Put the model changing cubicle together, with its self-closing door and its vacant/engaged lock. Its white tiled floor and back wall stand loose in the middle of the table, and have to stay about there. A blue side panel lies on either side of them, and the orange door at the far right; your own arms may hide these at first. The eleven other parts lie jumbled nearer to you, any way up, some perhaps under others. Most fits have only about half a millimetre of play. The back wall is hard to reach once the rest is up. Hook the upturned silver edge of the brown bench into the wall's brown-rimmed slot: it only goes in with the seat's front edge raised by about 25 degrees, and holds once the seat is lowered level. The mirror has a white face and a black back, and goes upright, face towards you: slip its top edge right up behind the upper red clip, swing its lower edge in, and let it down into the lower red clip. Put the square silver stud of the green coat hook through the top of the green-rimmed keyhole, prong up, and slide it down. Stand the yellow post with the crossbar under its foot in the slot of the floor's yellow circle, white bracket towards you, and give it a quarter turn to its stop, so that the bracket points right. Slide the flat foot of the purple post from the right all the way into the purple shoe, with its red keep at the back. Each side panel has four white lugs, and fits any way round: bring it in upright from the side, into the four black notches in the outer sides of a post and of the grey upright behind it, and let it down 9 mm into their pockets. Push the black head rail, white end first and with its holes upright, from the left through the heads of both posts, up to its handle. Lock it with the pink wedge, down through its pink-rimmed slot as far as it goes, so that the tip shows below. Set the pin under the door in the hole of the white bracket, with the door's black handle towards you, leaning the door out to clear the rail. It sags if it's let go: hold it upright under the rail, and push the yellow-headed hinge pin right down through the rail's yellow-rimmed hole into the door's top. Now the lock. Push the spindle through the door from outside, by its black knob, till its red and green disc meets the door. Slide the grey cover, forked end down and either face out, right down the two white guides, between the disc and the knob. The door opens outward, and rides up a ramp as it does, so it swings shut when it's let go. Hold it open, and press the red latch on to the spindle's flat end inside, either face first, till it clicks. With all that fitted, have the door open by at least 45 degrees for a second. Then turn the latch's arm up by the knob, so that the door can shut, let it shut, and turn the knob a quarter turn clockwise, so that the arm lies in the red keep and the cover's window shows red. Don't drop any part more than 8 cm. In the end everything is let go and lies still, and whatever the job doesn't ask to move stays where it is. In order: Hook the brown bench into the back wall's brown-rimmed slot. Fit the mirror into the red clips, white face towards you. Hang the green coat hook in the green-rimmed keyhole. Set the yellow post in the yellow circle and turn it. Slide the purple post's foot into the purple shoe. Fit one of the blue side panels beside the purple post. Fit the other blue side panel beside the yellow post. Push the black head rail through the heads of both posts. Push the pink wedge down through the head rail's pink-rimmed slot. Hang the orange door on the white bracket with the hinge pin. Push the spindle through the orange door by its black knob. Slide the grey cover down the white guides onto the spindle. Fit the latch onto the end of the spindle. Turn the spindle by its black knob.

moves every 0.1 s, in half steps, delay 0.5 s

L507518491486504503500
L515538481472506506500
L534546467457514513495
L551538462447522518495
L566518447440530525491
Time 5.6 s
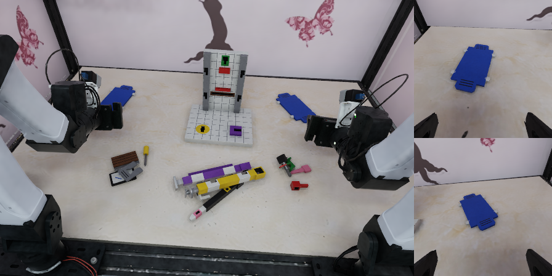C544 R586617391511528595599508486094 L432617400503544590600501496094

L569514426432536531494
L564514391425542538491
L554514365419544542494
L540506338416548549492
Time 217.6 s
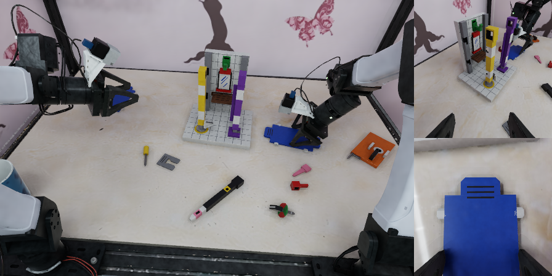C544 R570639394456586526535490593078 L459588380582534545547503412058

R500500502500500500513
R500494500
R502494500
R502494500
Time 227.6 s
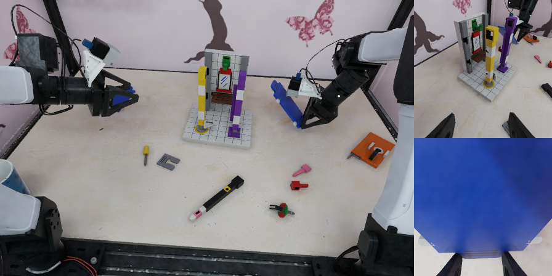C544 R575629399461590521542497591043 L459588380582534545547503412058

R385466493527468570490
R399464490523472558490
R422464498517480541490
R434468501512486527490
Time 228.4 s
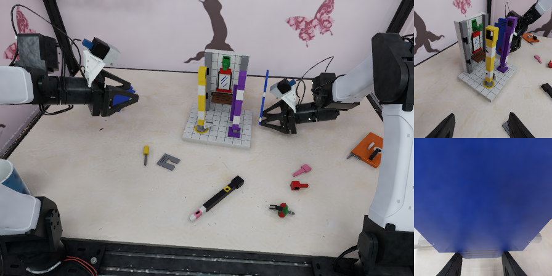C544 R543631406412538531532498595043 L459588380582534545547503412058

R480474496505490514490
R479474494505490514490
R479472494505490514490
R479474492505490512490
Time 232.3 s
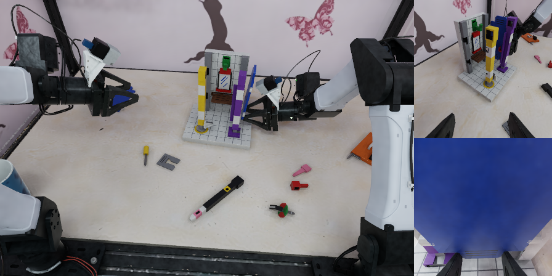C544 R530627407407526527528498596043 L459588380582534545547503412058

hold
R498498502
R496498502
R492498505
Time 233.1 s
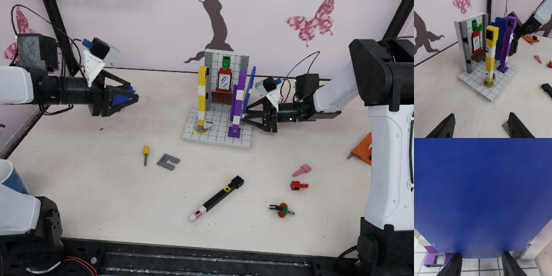C544 R530628407407526527528498596043 L459588380582534545547503412058

R496500504
R500500504
R500498504
R500498504
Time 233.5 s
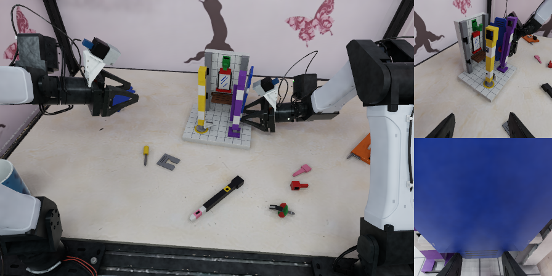C544 R528628407407526528528498596043 L459588380582534545547503412058

R500498504
R500498504
R500498504
R500498504
R500498504
hold
R500498504
R500498504
R496500502500500496490
R494504502498502494490
R494508498495502488490
R494512494493502485490
R496504496494502480490
R498498500496502478490
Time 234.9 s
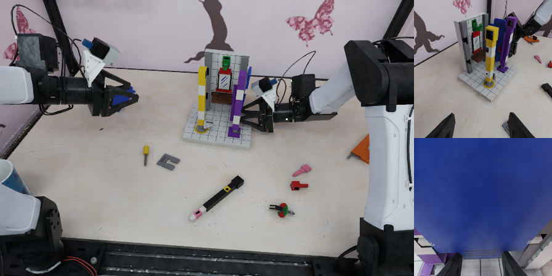C544 R527628407407526528528498596043 L459588380582534545547503412058

R498498500498504480490
R500498498499504484490
R502498500499506486490
R502498500499506488490
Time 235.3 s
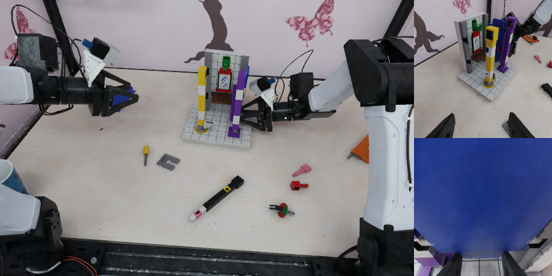C544 R526628407408528526527498596043 L459588380582534545547503412058

R502498500499506488490
R500498500499504490490
R500498500499504490490
R500496500
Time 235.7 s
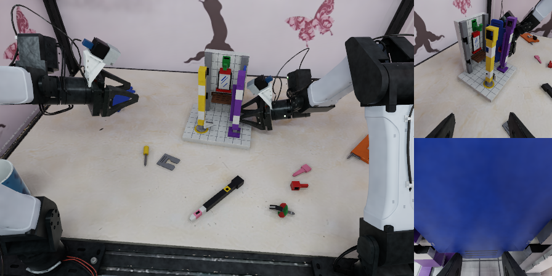C544 R526628407409532525526498597043 L459588380582534545547503412058

R500496500
R498496500
R500496500
R500496500
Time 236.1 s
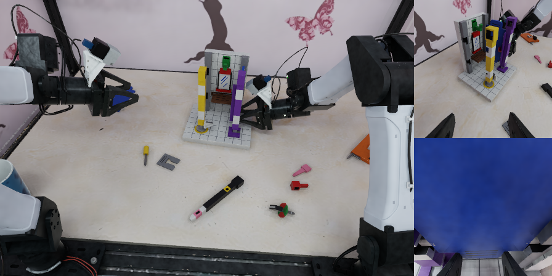C544 R526629407410536526527497596043 L459588380582534545547503412058

R500496500
R500498500
R502500498500500496490
R502498500
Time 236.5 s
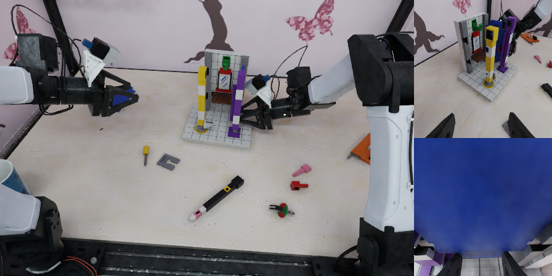C544 R526629407411538527528497596043 L459588380582534545547503412058

R502498502
R502500504502498500490
R500502504
R500506504
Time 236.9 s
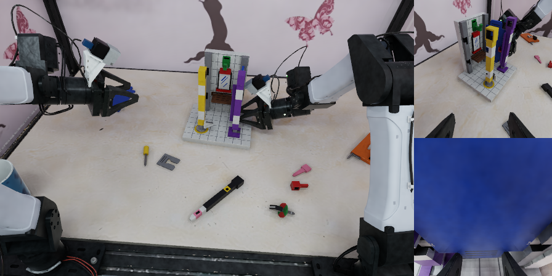C544 R526629407412538527528497596043 L459588380582534545547503412058

R502510502502500504490
R502510502
R500510502
R502510502
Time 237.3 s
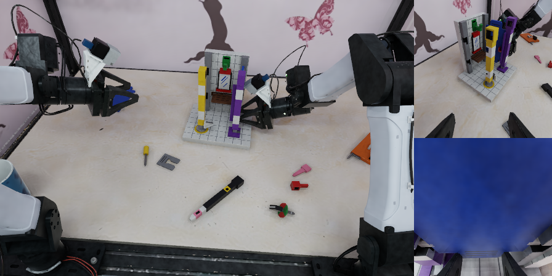C544 R526629407412540527528497596043 L459588380582534545547503412058

R502510502
R502510502
R502510502
R500510502
R500508502
R502508502
R502508500
R502508500
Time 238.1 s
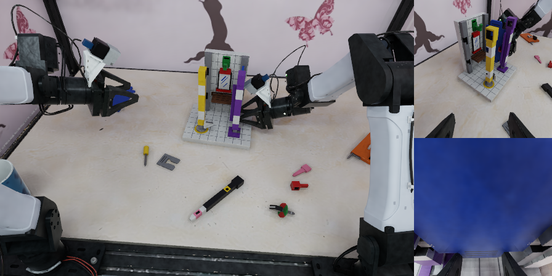C544 R526629407412540527528497596043 L459588380582534545547503412058

R500506502
R500506500
R500506500
R502506500
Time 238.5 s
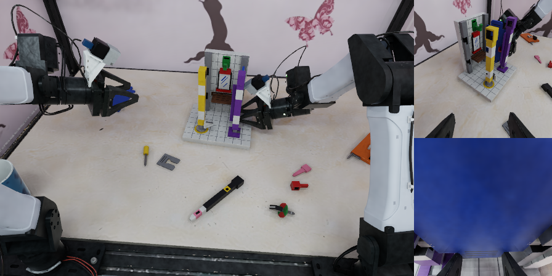C544 R526629407412539527528496596043 L459588380582534545547503412058

R502506500
R502506500
R502506500
R502508500498502496509
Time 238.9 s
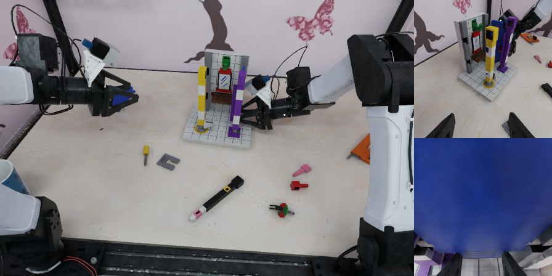C544 R526629407411537527527496596043 L459588380582534545547503412058

R502510500496502494500
R502512500498502494500
R500512500498502494500
R500514500498502494500
R502516500498502494500
R502516500498502494500
R500516500498502494500
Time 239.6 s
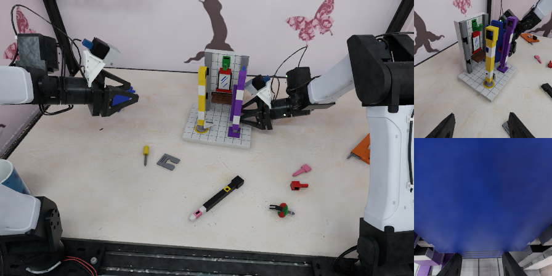C544 R526629407411537527527496596044 L459588380582534545547503412058

R500516500498502494500
R502516500498502494500
R502516500498502494500
R500516500498502494500
R500516500498502494500
R502516500498502494500
R502516500498502494500
R502516500498502494500
R502516500496502494500
R502516500495502492500
R502516500497502492500
R502516500495502492514
R502516500496502494511
R500508498498500496506
R496484496
R494476496502496504500
R494476496502496504500
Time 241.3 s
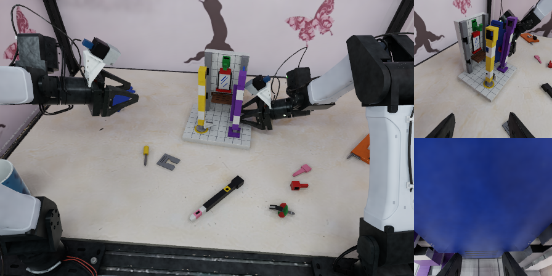C544 R526630407411537527527496596046 L459588380582534545547503412058

R500470494505496508500
R507462491505494510500
R521456484505494512500
R535448479505494512500
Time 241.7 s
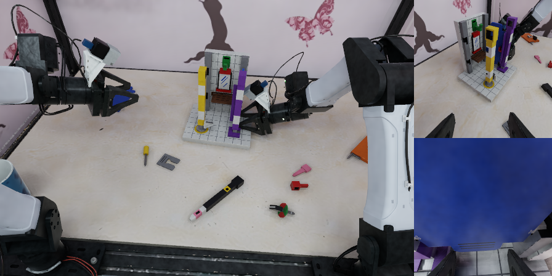C544 R527634408413542528529497596055 L459588380582534545547503412058

R551442480505496512500
R563442485505500510500
R547456488505500508500
R525468486503498508500
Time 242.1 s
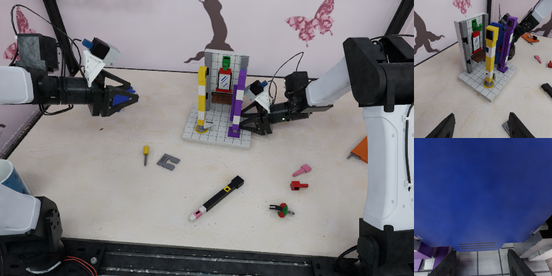C544 R527634407413542527529497596055 L459588380582534545547503412058

R507476487501496508500
R499476488501494508500
R499476490503496510500
R499474492503496510500
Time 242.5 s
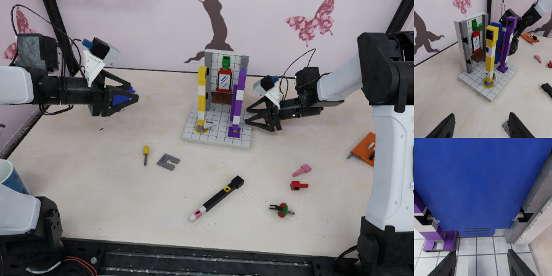C544 R534629407413540529529495596055 L459588380582534545547503412058

R502474496505498508500
R500480496504498506500
R500490498
hold
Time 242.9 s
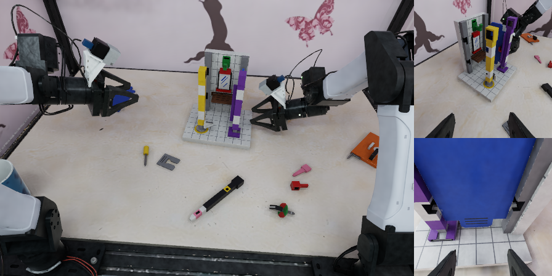C544 R537629406413540528529496595055 L459588380582534545547503412058

R502508498
R504508498
R504508500
R502506502
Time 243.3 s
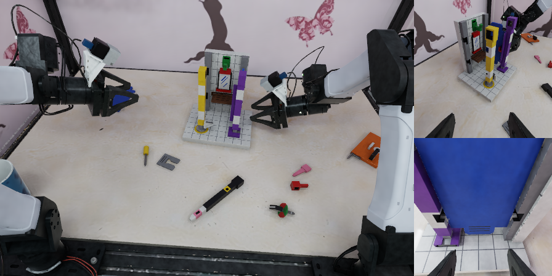C544 R536625406411536528528495596055 L459588380582534545547503412058

R502504502
R502504502
R502504502
R502504502
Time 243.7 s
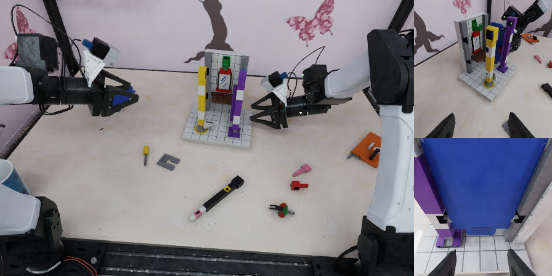C544 R536625405411536527527495596055 L459588380582534545547503412058

R500504500
R500504500
R508494497496504498500 L487514515488490505500
R517482493496508500500 L474528532479480510500
R536454479494516500500 L449554564460462521505
R554426468494522500500 L427570588446446530505
R569394455498528502500 L398590606435432541507
R578382444500534502500 L376606608425424548500
R580394422496538502500 L361618595422422556506
R577408410492540505500 L352622580422422560500
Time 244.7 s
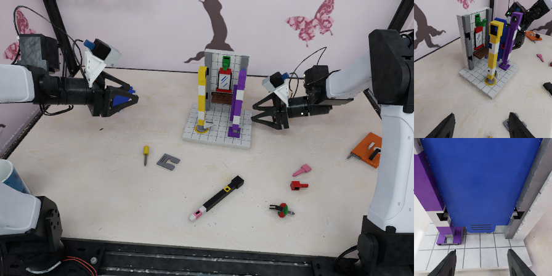C544 R537625404411536528529497596055 L458591382580538547550500414059

R565430409492538505505 L360612555430432558500
R555448413492536505505 L371598540440440555500
R539472433494528502500 L404572526457456541500
R528486452494522500500 L431548519470470528500
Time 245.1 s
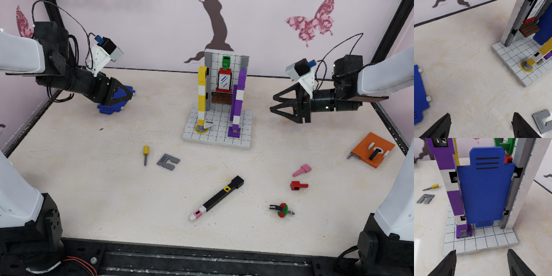C544 R549608396416534542543497590055 L446602401556566551574489433068

R514502479494514498500 L458524505481482517500
R508510493492508499500 L472510498489488511500
R504514502492506499500 L481504491492492507500
R504514502494504498500 L485504493494492504500
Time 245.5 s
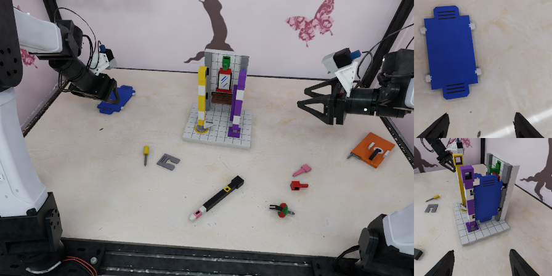C544 R560594381424530558560496580059 L429619415522590538592494461070

R504512504494504498500 L488502495494494504500
R504512504494504498500 L488502495496494504500
R504512502496504498500 L490502497496494502500
R504510502 L492502499
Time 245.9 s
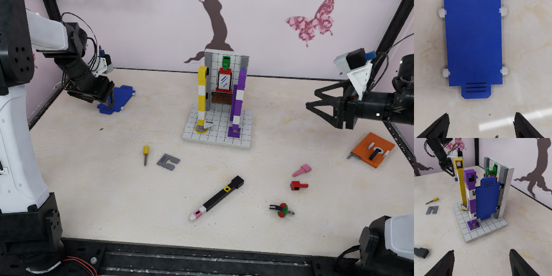C544 R562591377427530562564496577059 L424623417512594532595499469070

R502506502 L496502500
hold
hold
hold
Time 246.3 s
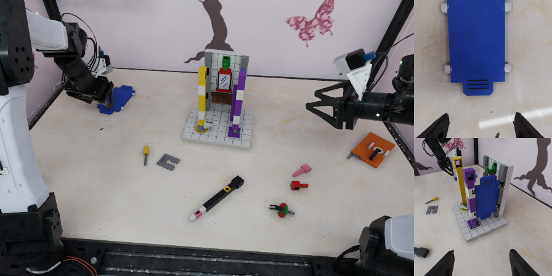C544 R562592377428531562565497576059 L423623416510595530595500470070

hold
hold
hold
hold
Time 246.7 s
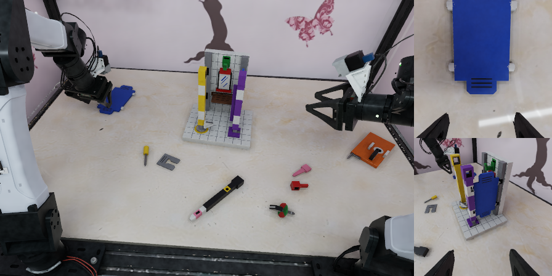C544 R563593377429532563566498575059 L423623416509595530596500472070

L501508510502502500500
L501516518504500502500
L502532524
L502542530506500502500
L504542528
L506540524
L505526518504502500500
L507520510
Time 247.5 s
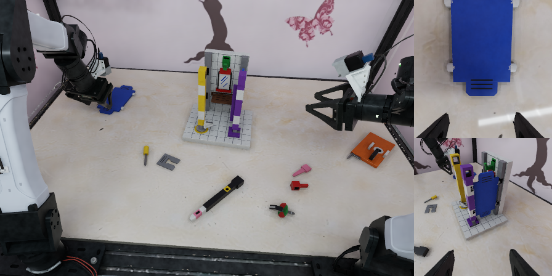C544 R563593377429532563566498575059 L422625417509595529596500472070

L506514504
L506506506
L506504504
L508504503
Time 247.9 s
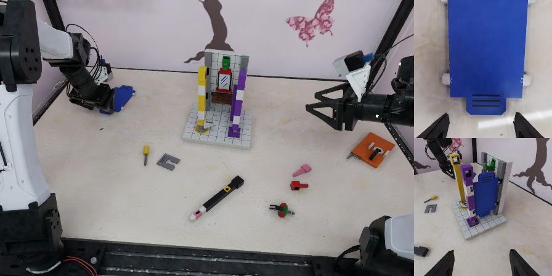C544 R563593377429532563566498575059 L422632420508595529596500473070

L508504501
L508504501
L506504500
L506506498
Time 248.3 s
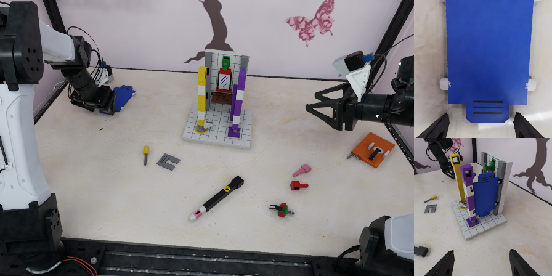C544 R563593377429532563566498575059 L422633420508595529596500473070

L504506496
L502504496
hold
hold
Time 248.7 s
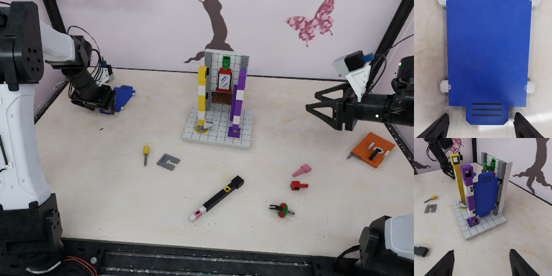C544 R563593377429532563566498575059 L422633421508595530596500473070

hold
L502500498498500500460
L502500498498500500460
L500500498498500500460
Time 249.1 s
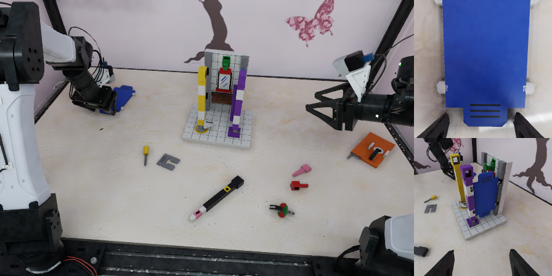C544 R563593377429532563566498575059 L423634421509595530596500472070

L500500498498500500460
L500500498498500500460
L500500498498500500460
hold
hold
